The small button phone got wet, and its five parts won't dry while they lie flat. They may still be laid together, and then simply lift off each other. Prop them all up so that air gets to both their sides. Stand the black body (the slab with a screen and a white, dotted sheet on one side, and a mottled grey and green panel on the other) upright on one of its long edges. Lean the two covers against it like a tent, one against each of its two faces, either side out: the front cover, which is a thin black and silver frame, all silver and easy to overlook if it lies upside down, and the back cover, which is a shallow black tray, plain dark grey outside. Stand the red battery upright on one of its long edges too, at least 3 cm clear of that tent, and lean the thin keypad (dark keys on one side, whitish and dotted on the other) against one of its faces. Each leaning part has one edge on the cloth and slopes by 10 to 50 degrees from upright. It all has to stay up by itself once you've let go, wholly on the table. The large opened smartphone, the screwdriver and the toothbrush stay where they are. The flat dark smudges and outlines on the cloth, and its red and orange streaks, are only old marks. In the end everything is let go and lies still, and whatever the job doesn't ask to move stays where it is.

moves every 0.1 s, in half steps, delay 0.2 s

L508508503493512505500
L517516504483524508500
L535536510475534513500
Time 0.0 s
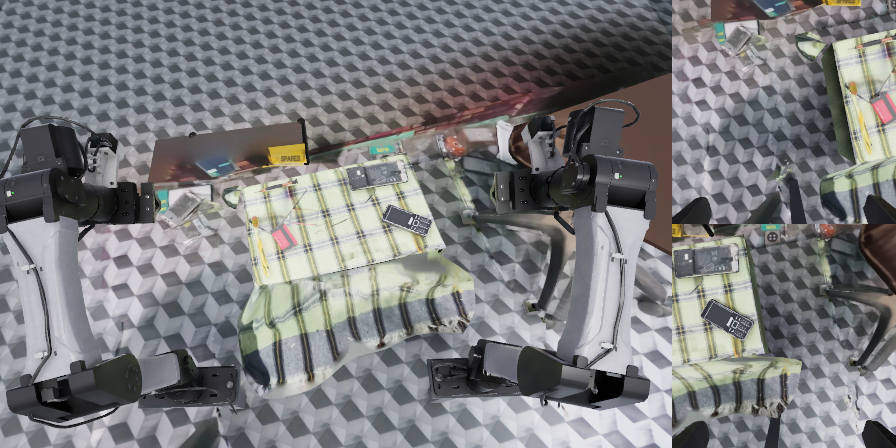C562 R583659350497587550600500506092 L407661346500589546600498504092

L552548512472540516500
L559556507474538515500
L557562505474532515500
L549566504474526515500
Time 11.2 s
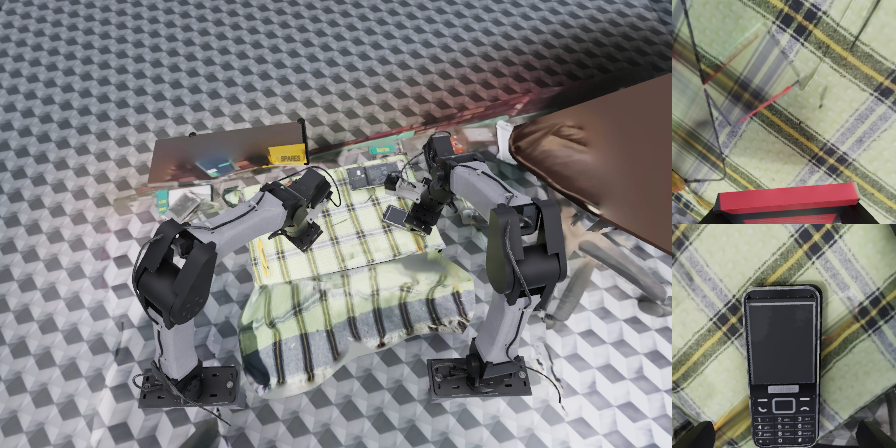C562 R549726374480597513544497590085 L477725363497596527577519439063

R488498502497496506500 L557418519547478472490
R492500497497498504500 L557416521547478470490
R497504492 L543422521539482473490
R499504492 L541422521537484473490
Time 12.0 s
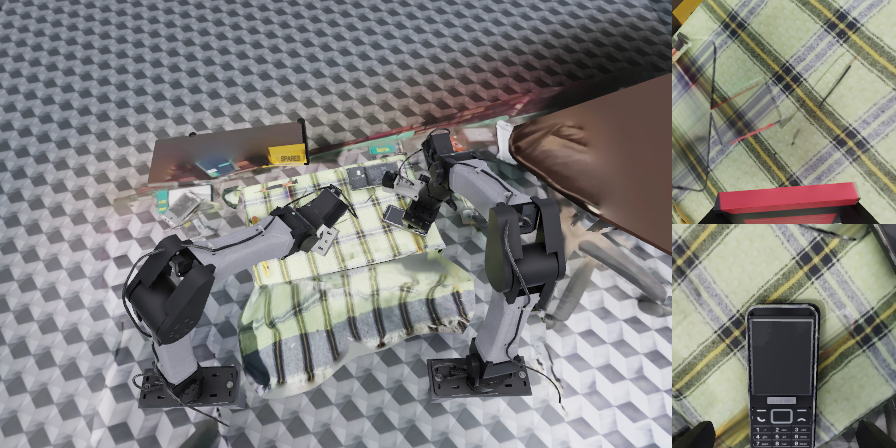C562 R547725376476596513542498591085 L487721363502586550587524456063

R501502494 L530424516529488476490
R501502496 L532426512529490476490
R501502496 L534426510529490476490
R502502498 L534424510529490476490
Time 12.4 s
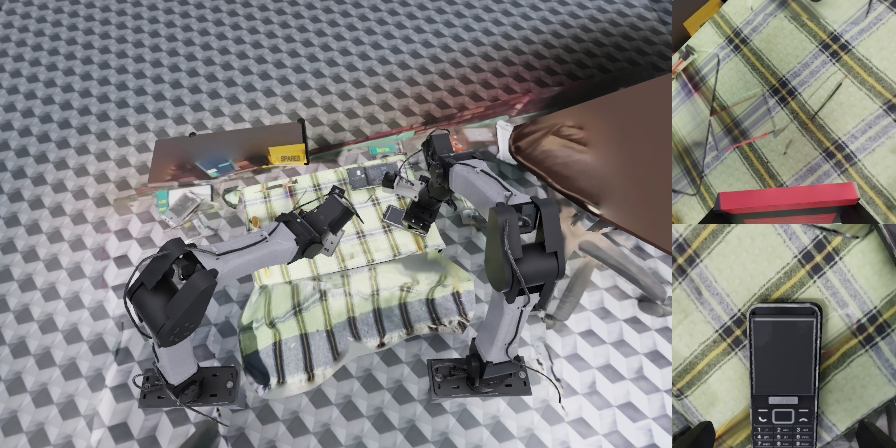C562 R547725375476596513542499591085 L489720363503583556589524461063

L528424513526492479490
L522426513522494481490
L518428514520496481490
L518430512518496482490
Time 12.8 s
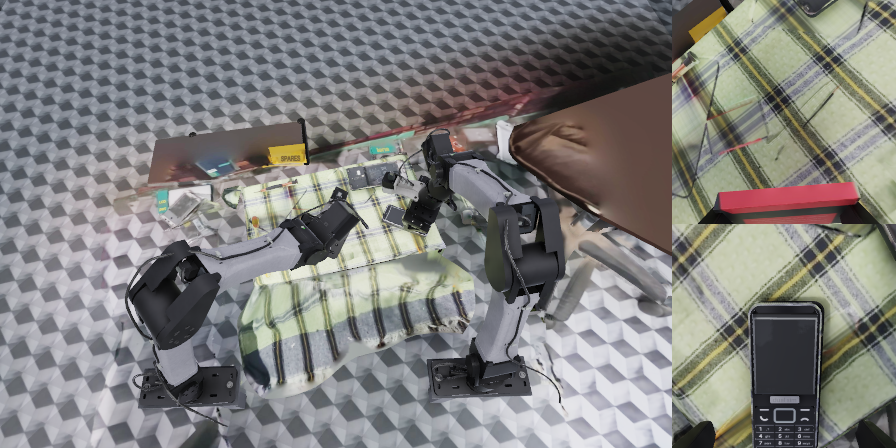C562 R547725375476596512542499591085 L492719363503579561590524464063

L517430510518496482490
L515432510516496484490
L515438508514498484490
L513456506511498489490
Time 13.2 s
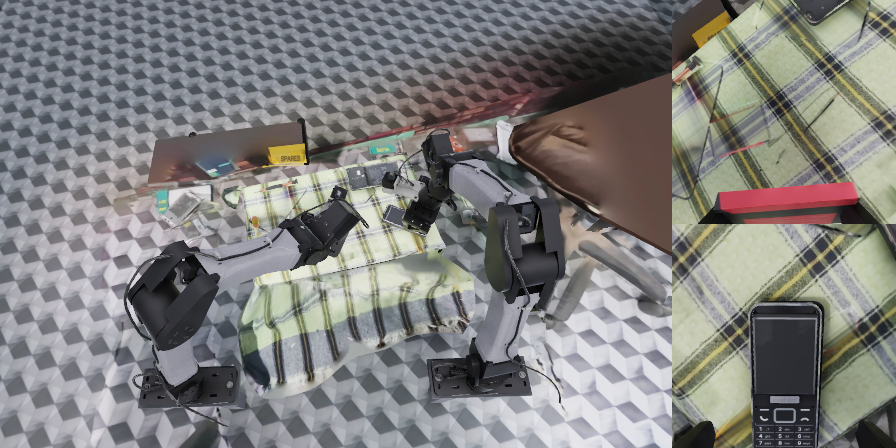C562 R547725375476596512542499591085 L492717363504578563591523466063

L509476505505500493490
L506494501
L504498501
L504498501
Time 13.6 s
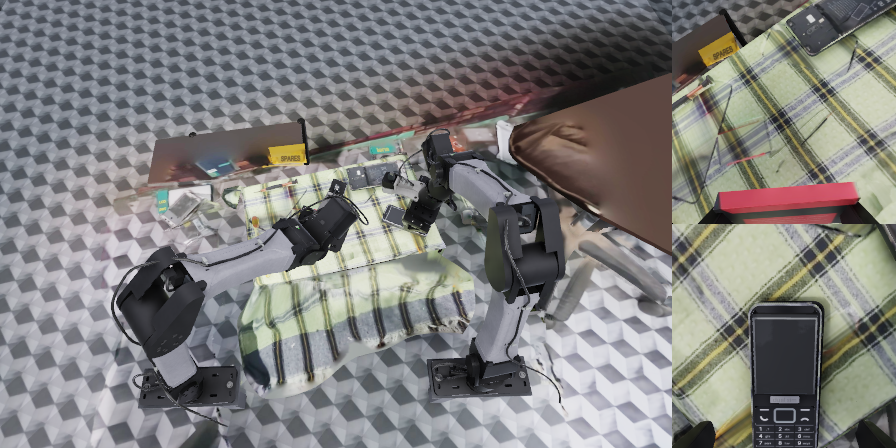C562 R547725375476596512542499591085 L493711364508574567593519468063

L504498501
L504498501
L504498501
L504498501
L502498502
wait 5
L514498498510496497490
L526494497517490492490
L536494497525486487490
L534500498529482486490
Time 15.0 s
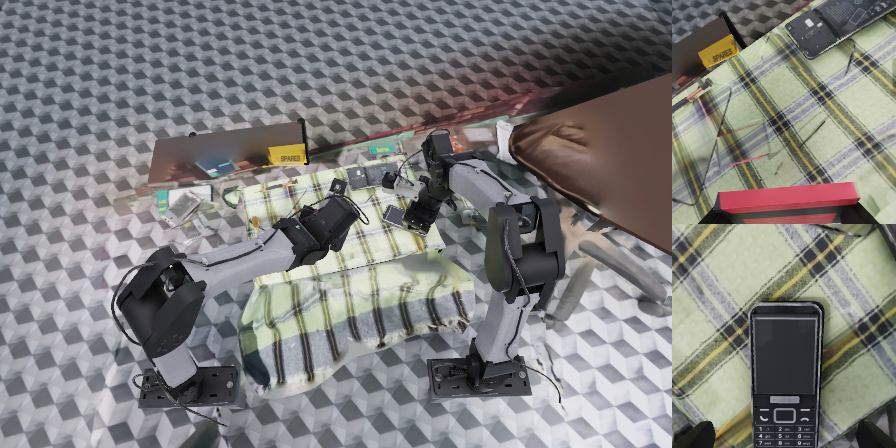C562 R547725375476596512542499591085 L495710364509573568593518469063

L525510503529476486490
L516526502529474490490
L512542500527474493490
L510548499527474493490
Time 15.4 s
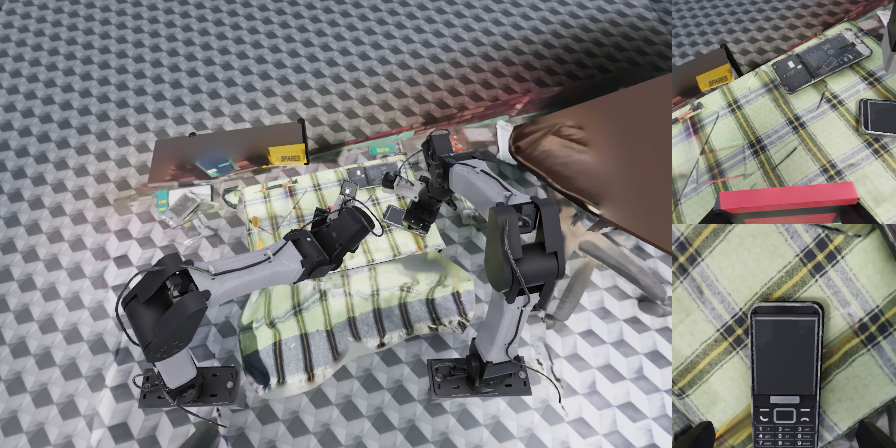C562 R547725375476596512542499591085 L504704363513561578596512475063

L508546499527474491490
L508544501529472490490
L504546501531472490490
L502550500531472490490
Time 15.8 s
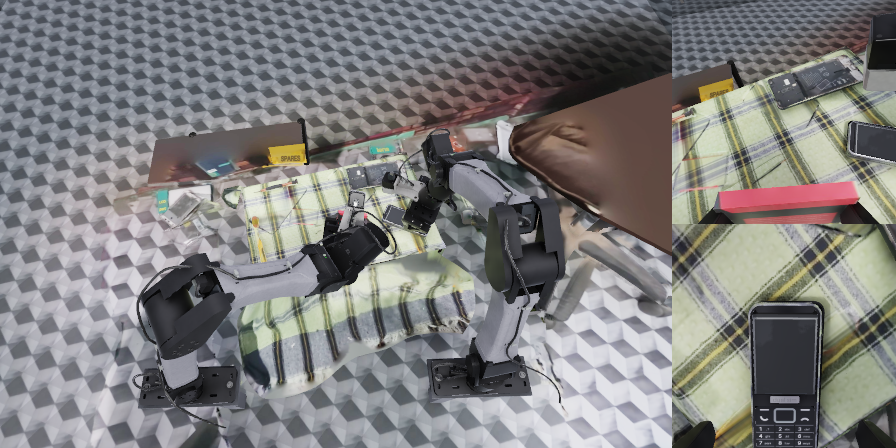C562 R547725375476596512542499591085 L509706363510549587599507484063

L500552498531474490490
L498552496531474490490
L496568497521478493490
L496582497514484498490
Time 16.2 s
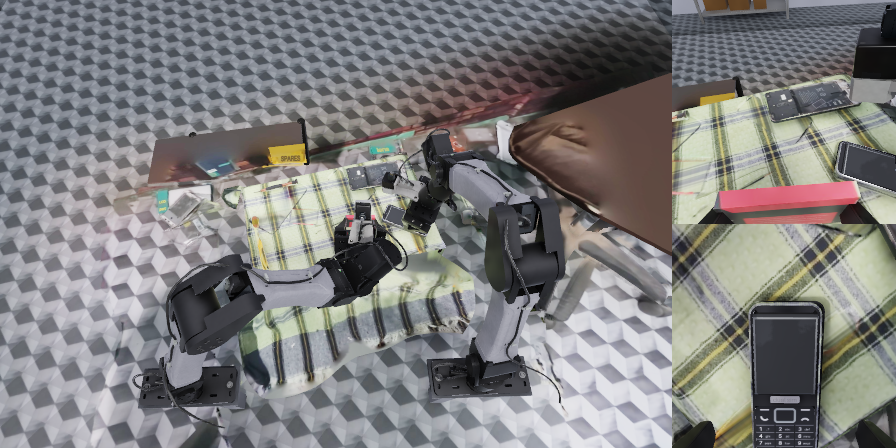C562 R547725375476596512542499591085 L514709363505535593600501494063

L494588497506488501490
L494582497504490503490
L491562495502492504490
L492554497504494501490
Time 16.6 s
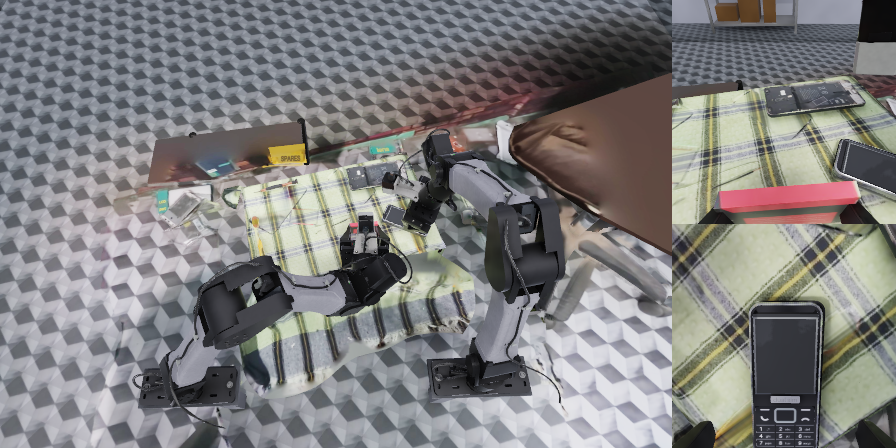C562 R547725375476596512542499591085 L516719363501529596600498499063

L492548497504494501490
L490552497502494504490
L487552496501494506490
L487544496501494506490
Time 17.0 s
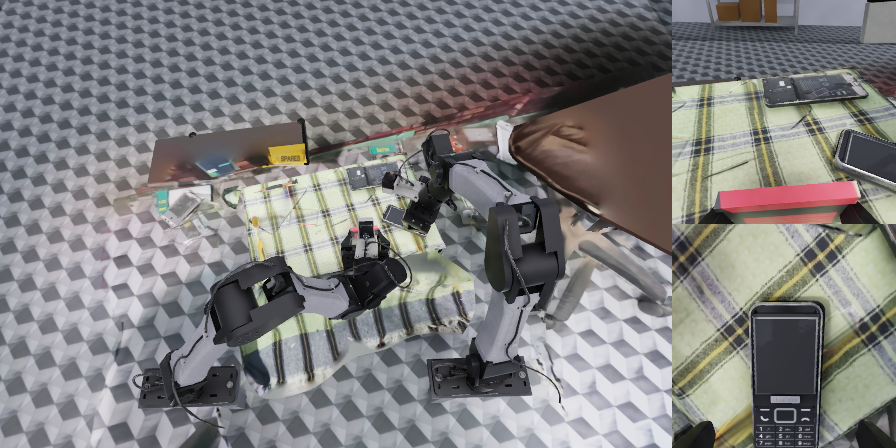C562 R547725375476596512542499591085 L516723363501528596600497500063

L487540496501494506490
L487540496501494506490
L487542496501496506490
L485544494501496508490
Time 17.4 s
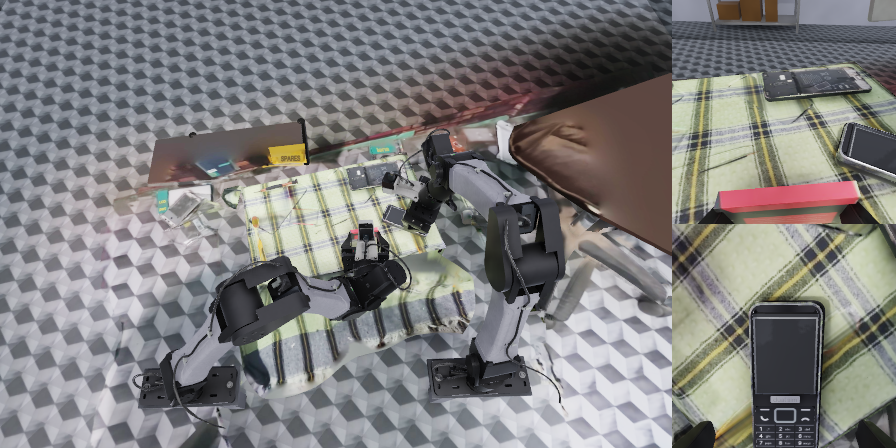C562 R547725375476596512542499591085 L517726363500528596600497500063

L485544494501496508490
L485546494499496508490
L483546492499496510490
L483544492499496510490
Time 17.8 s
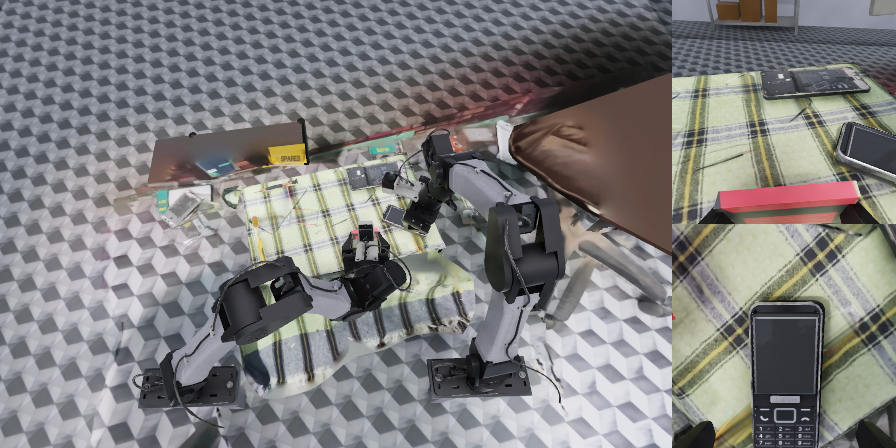C562 R547725375476596512542499591085 L517727363501528596600495500063

L483540494499496510490
L483540494499496510490
L483538492499496510490
L483538492499496510490
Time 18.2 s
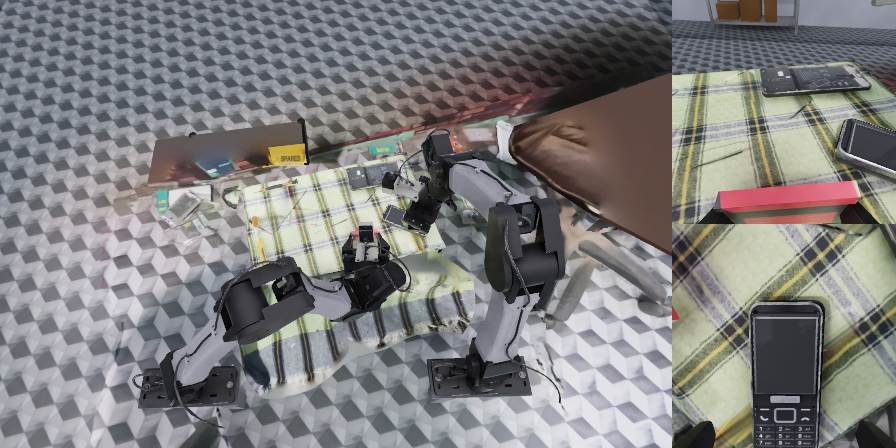C562 R547725375476596512542499591085 L517728363501528596600495500063

L483534494499496510490
L487522496499496506490
L490510497
L494504499
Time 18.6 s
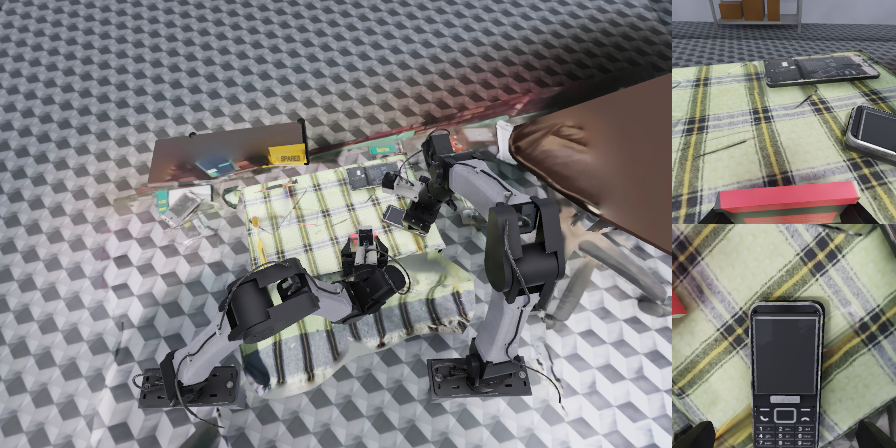C562 R547725375476596512542499591085 L516732363499528596600498502063

L494504499
L496506499
L496506499
L496506499
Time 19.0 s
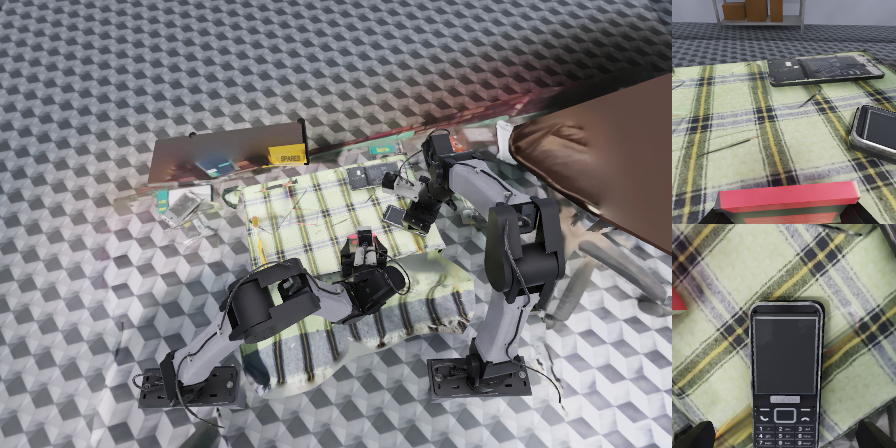C562 R547725375476596512542499591085 L516732363498527596600498503063

L496506499
L496504499
L496504499
L496504499
L496504499
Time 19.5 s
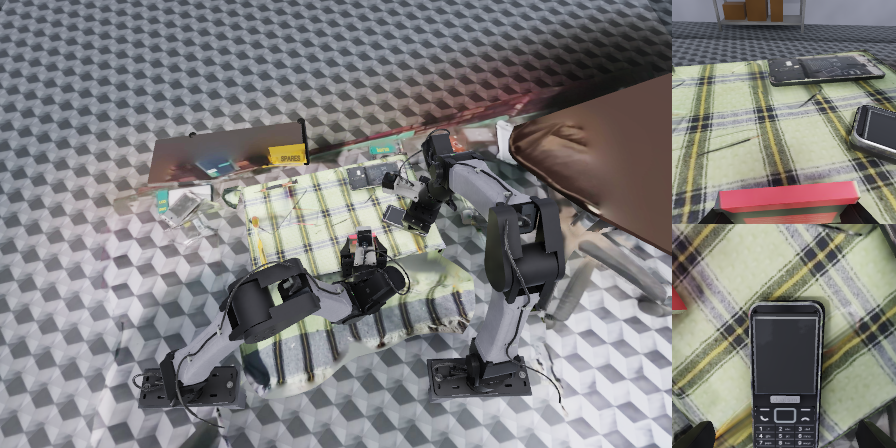C562 R547725375476596512542499591085 L515732363498527596600498503063

L498504498
L496504499
L498504498
L498504498
L498504498
L498504498
L498504498
L498504498
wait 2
L500502500498502502530
L500502500498502502530
L504498499500502500521
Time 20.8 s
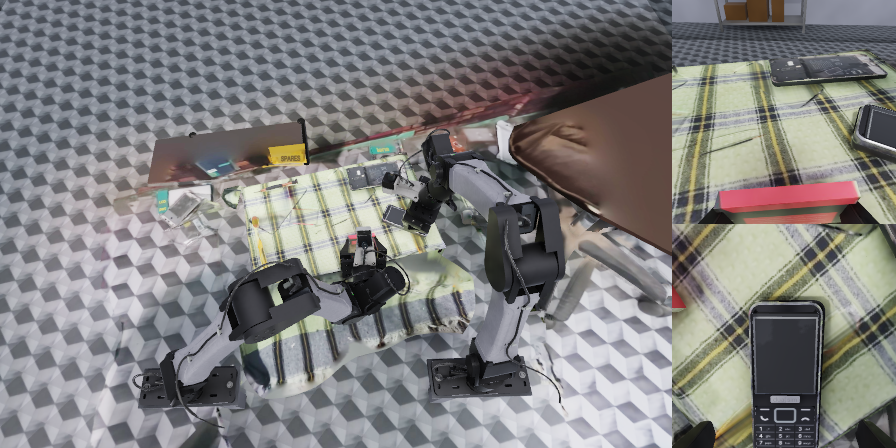C562 R547725375476596512542499591085 L515732362497527596600499503067

L513488504503502494500
L515486506503502494500
L515486506503502492500
L516484498503502492500
L515480490503502494500
L513476478503500494500
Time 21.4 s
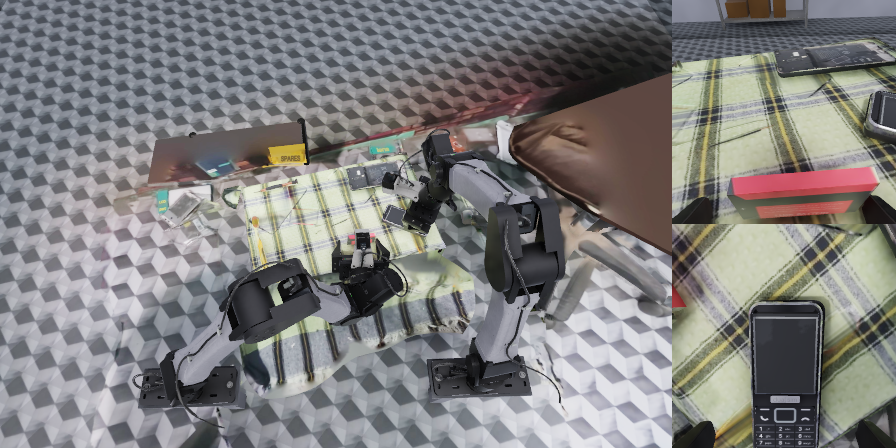C562 R547725375476596512542499591085 L513734362496529596600502503091

L512470468503500494500
L506462453503498494500
L499450444503496496500
L486438453501494496500
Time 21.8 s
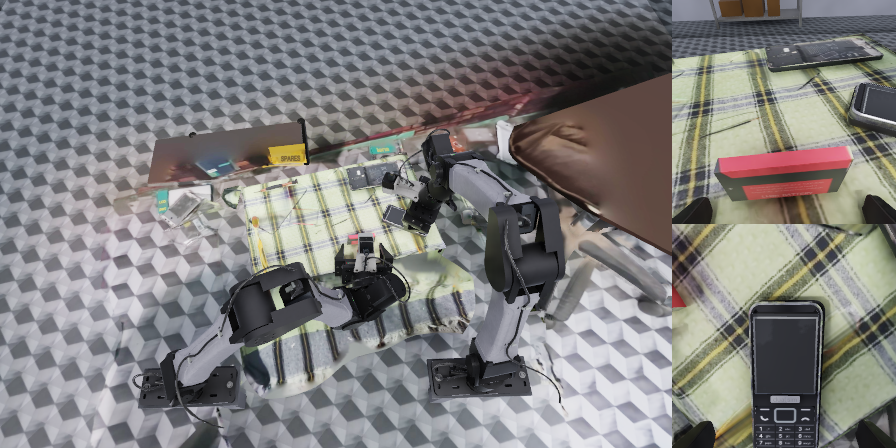C562 R547725375476596512542499591085 L516735358499530595600502500091

L476436469499492496500
L454434484496488499500
L436436488494488501500
L420438488492490501500
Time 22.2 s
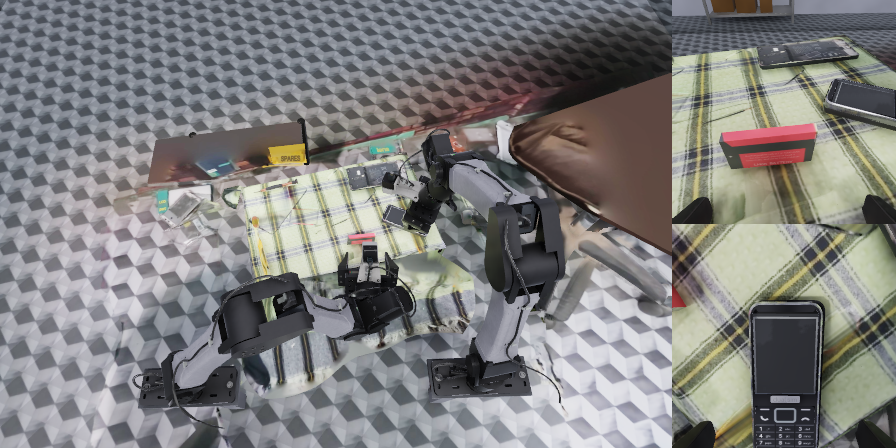C562 R547725375476596512542499591085 L517729351502532595600499498091

L413438485490492499500
L413444485488494500500
L410448489488494500500
L406454492488494502500
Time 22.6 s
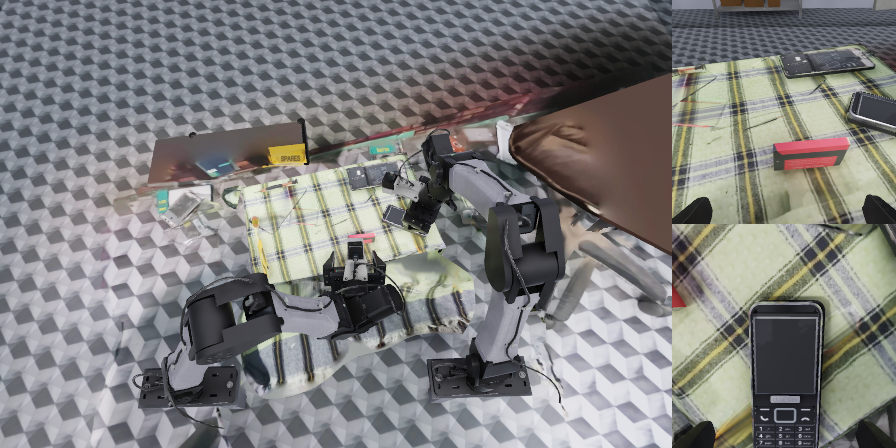C562 R547725375476596512542499591085 L508721348500536593600499500091

L404460490488496502500
L406462490488496502500
L408464489488496502500
L410466491488498502500
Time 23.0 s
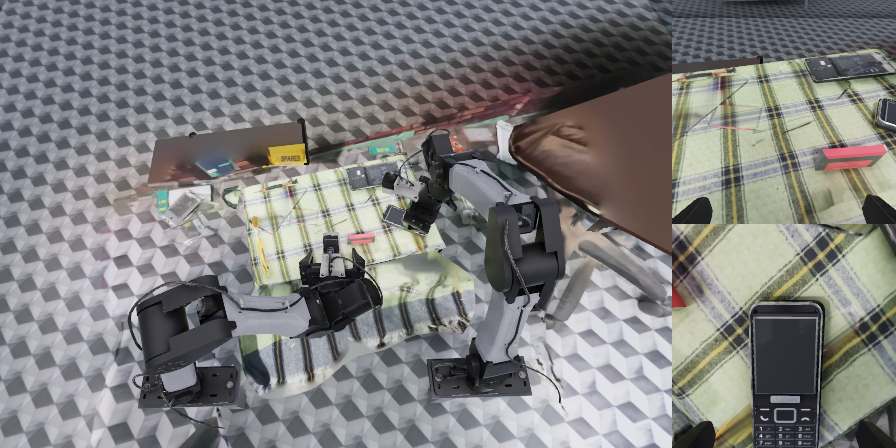C562 R547725375476596512542499591085 L496713346499541591600499501091

L414474491488498503500
L433484492491498505500
L443490493489500507500
L447494495489500507500
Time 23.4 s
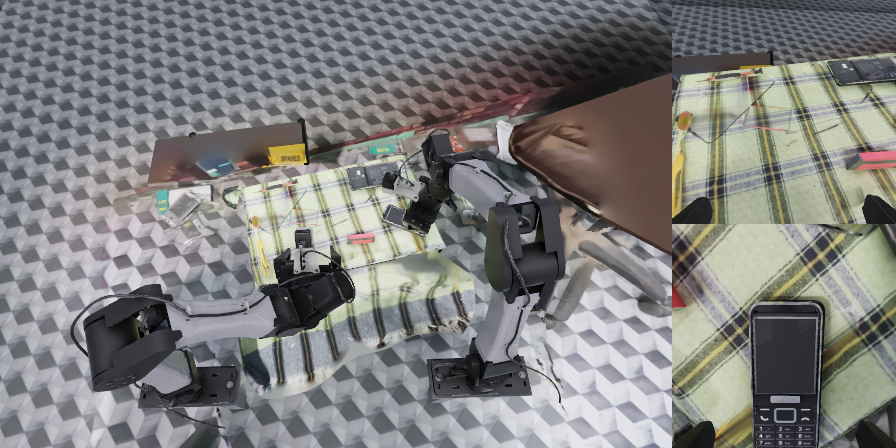C562 R547725375476596512542499591085 L484708345500545589600496503091

L445494495491500507500
L451492494493500507500
L459496493493500507500
L461502495491500507500
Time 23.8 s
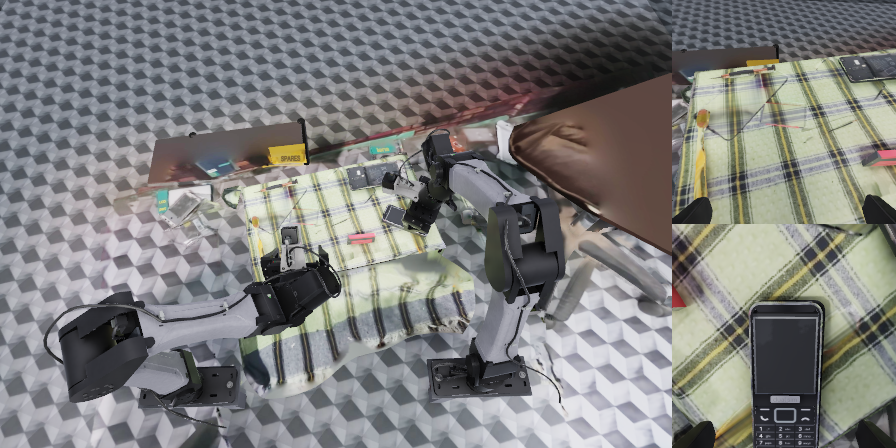C562 R547725375476596512542499591085 L478706344500549587600496502091

L461504497491498505500
L461504495491498505500
L463502495491498505500
L469502494493500505500
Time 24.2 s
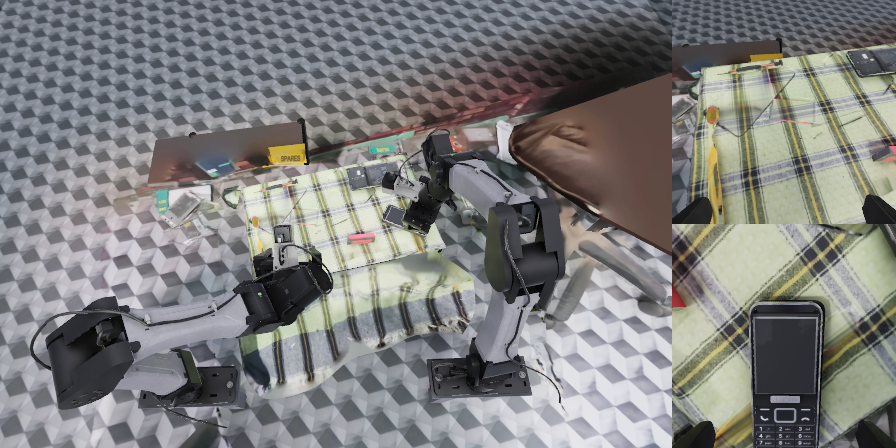C562 R547725375476596512542499591085 L475706344499552585600497502091

L473502495495500505500
L477502497
L480500499
L482498498
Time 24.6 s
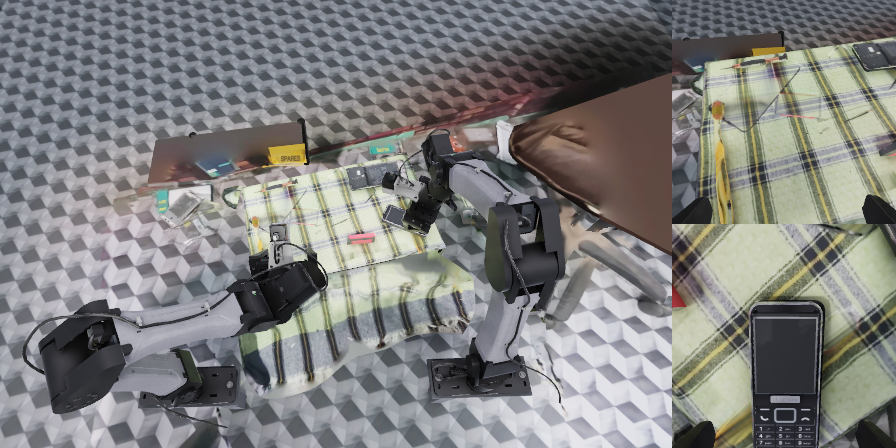C562 R547725375476596512542499591085 L473707344500555584600498502091

L482496498
L484496498
L490498499
L494500499
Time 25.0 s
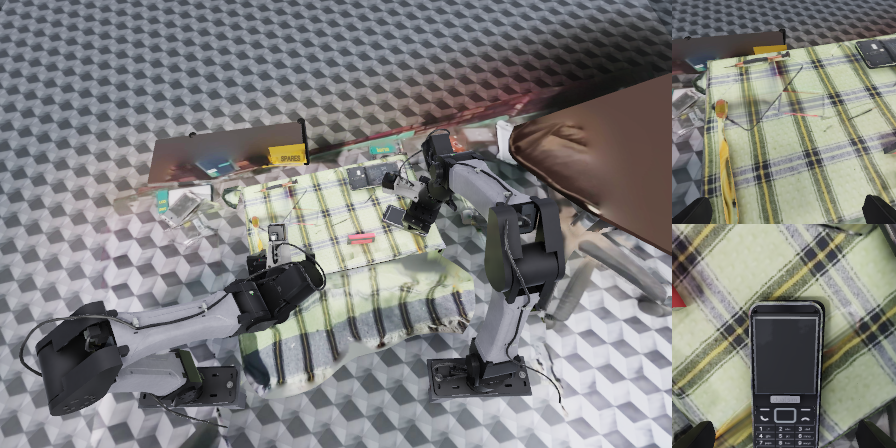C562 R547725375476596512542499591085 L472707343499555583600499502091

hold
hold
hold
hold
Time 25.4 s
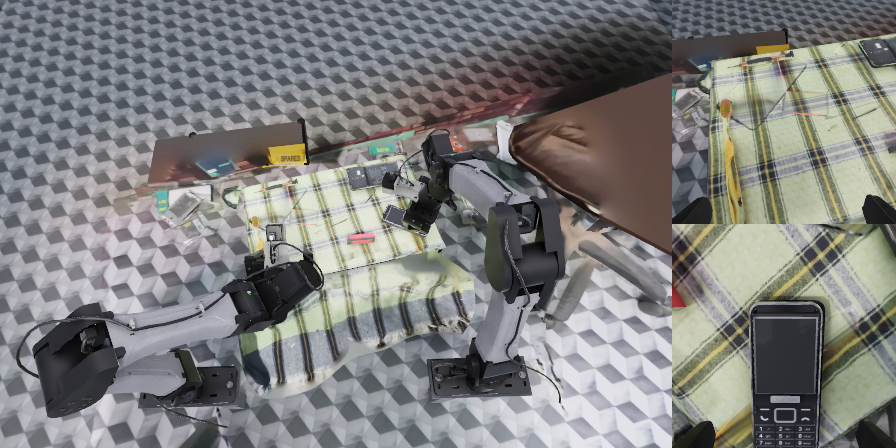C562 R547725375476596512542499591085 L471707343498556583600500502091

R502514500
R504526499500498498500
R502526500
R501526506
R500522512
R500520514506500499500
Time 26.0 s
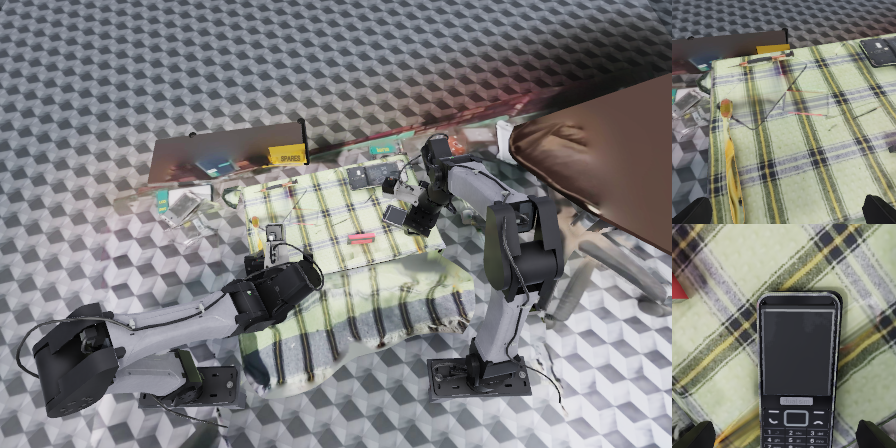C562 R548729373477597509542502591085 L471707343498556583600500502091

R500516514
R500516514
R500518514
R500518514
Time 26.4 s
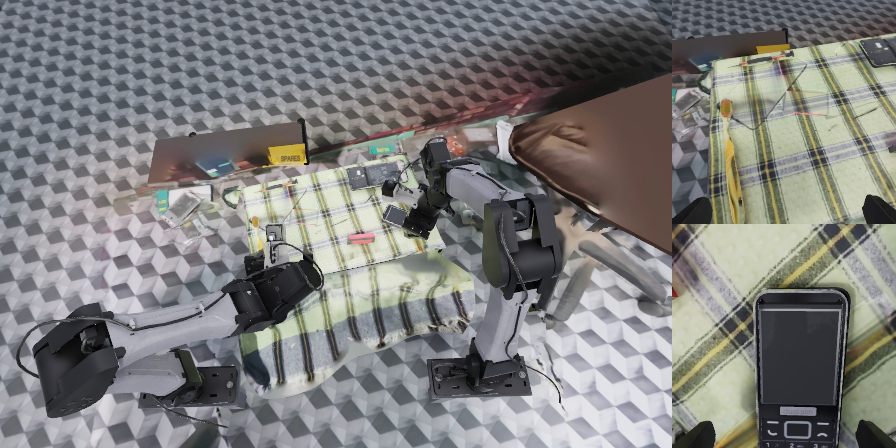C562 R548731373477597509542502591085 L471707343498556583600500502091

R500516514
R500512512
R500506512506500499500
R500504512
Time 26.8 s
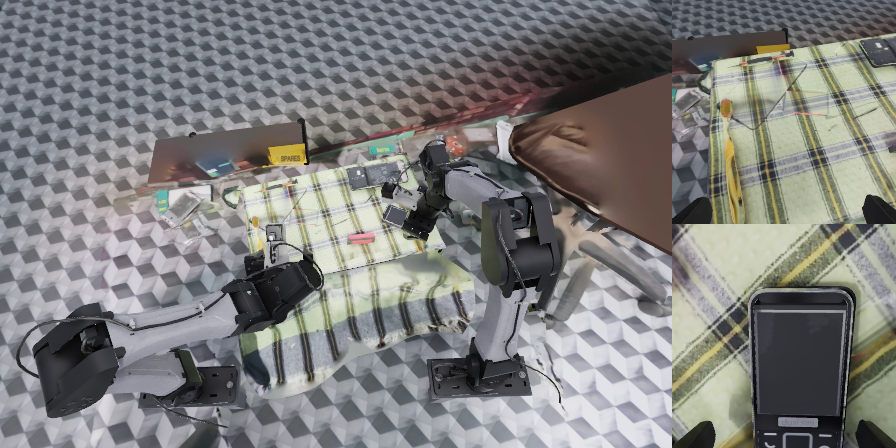C562 R548734373477597509542502591085 L471707343498556583600500502091

R500502512
R500502512
R500502512
R499502510
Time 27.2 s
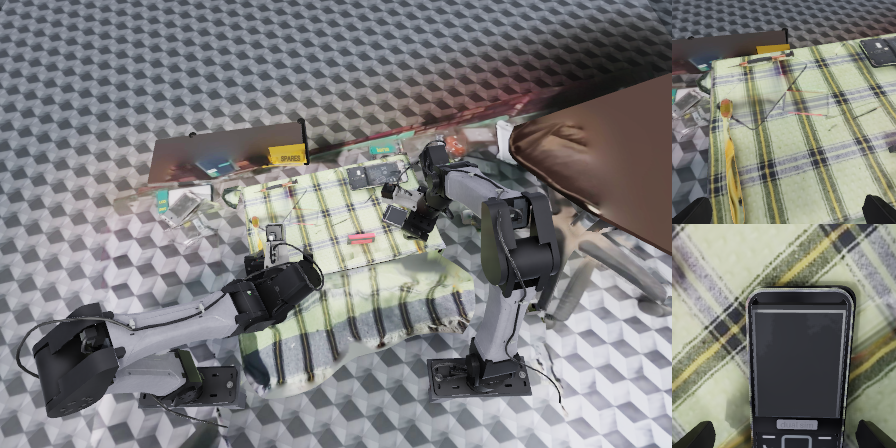C562 R548734373478597509542501591085 L471707343498556583600500502091

R499502506
R499500504
hold
hold
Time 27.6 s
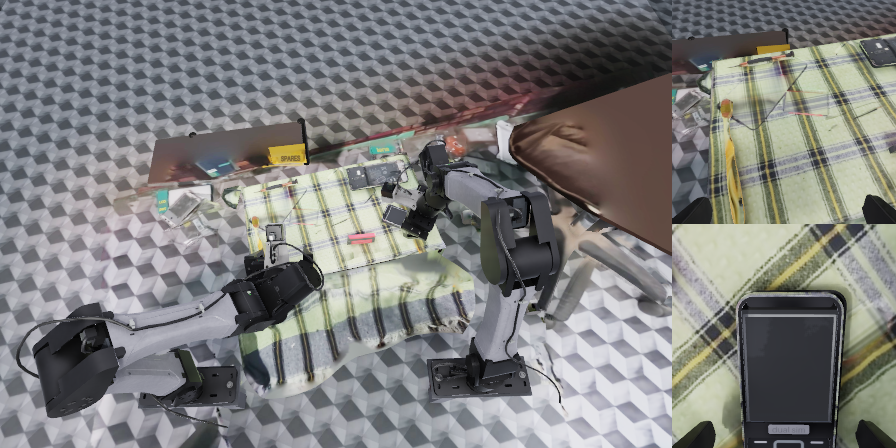C562 R548734374478597511542499591085 L471707343498555583600500502091

hold
hold
R500500498500498500460
R500500500500498500460
R500500500500498500472
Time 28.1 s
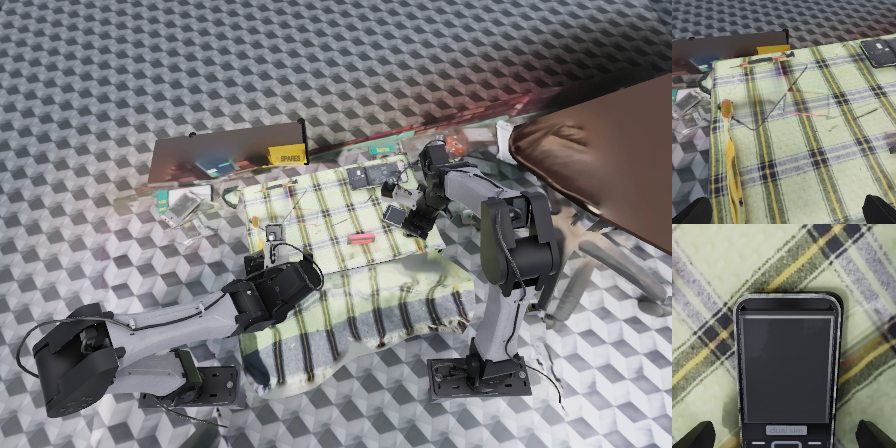C562 R548734375478597511542499591076 L471707343498555583600500502091

R500500500500500500486
R500500500500500500486
R500500500500500500486
R500490498
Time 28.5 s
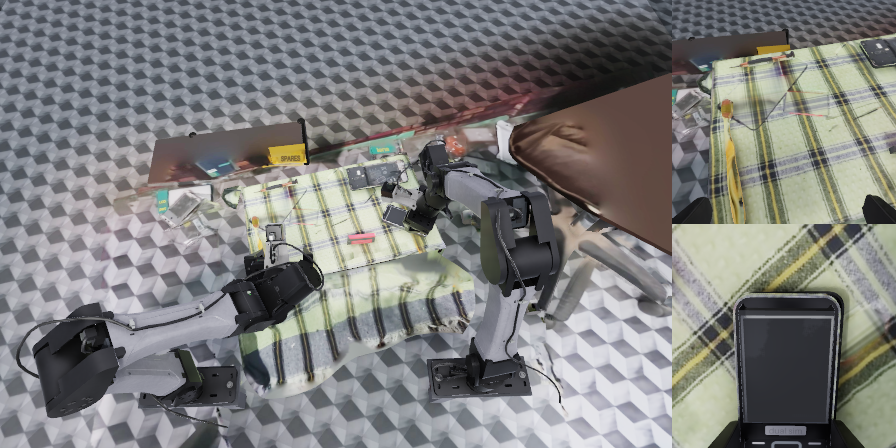C562 R548734375478597511542499591052 L470707343498555583600500502091

R500480498
R500460498
R500440500
R490410503
R483384506
R457384509504508501490
R440394508502516502490
R432410505500524502490
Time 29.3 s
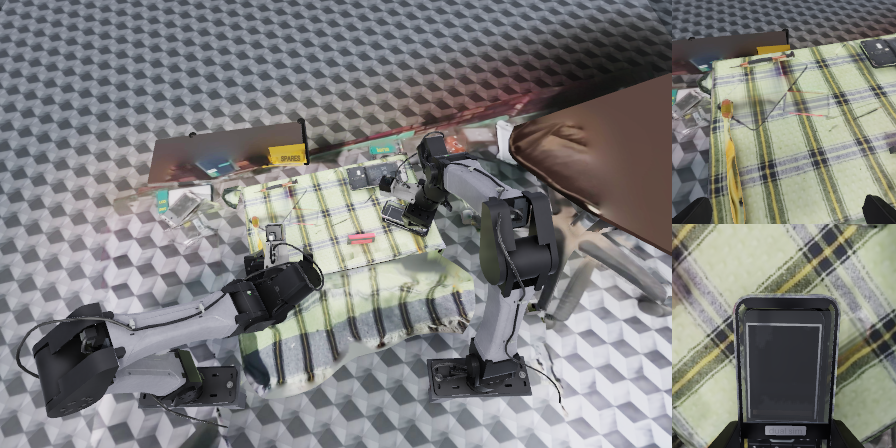C562 R546728376478597510541500591052 L470707343498555583600500502091

R428434507498526502490
R429458511498530502490
R429480513496530501490
R427504515494528501490
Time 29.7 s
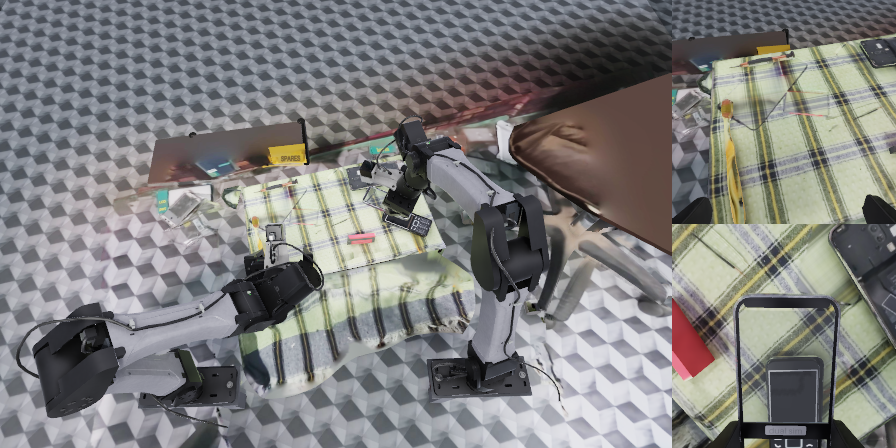C562 R533717379477596514545497589052 L470707343498555583600500502091

R428512519494528499490
R428510523496528501490
R429510527500528500490
R429512525500526502490
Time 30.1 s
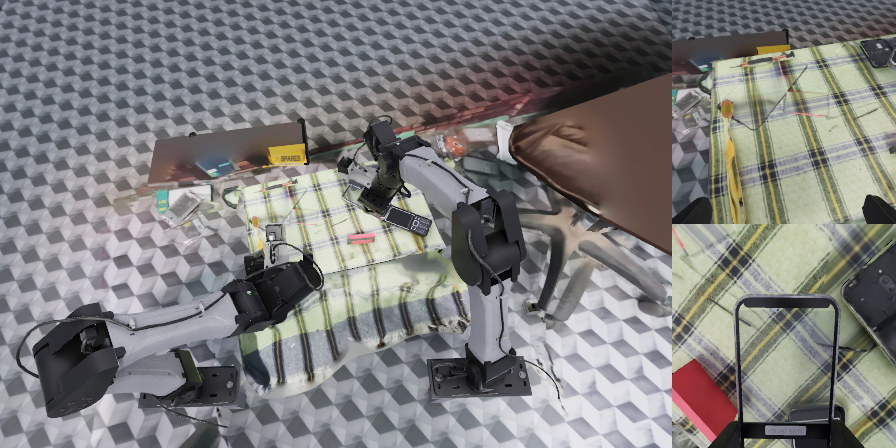C562 R520720381478597514552499585052 L470707343498555583600500502091

R431516525500526502490
R433522527502526502490
R437522528502526502490
R445518529504526501490
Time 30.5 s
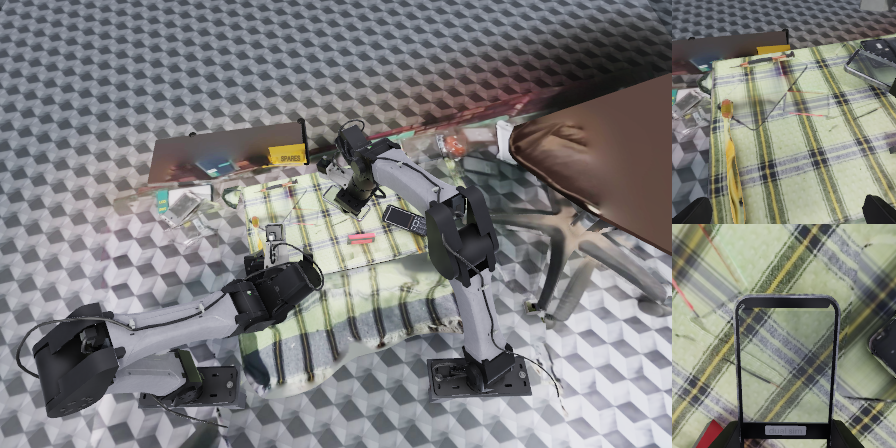C562 R507725382480597514559501581052 L470707343498555583600500502091

R465502529506522503490
R475500527506522503490
R479500529506522503490
R476502531508520503490
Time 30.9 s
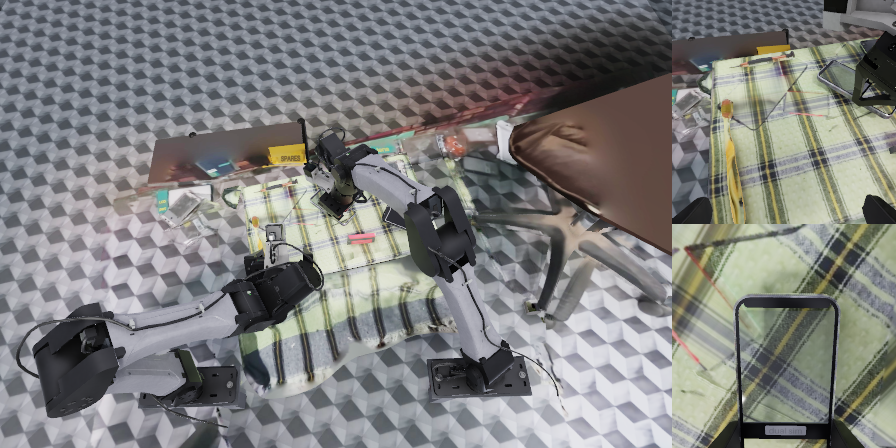C562 R499731383482597514565501576052 L470707343498555583600500502091

R475506527506518503490
R477502523508516503490
R481492525509512505490
R487484526509510505490
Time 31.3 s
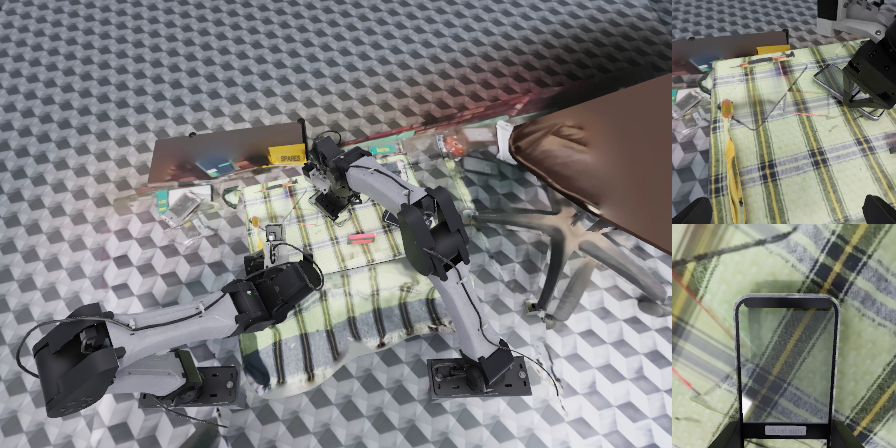C562 R497735384484598514570501572052 L470707343498555583600500502091

R491484527509510505490
R491488525509508505490
R493492525509508505490
R493496523509506505490
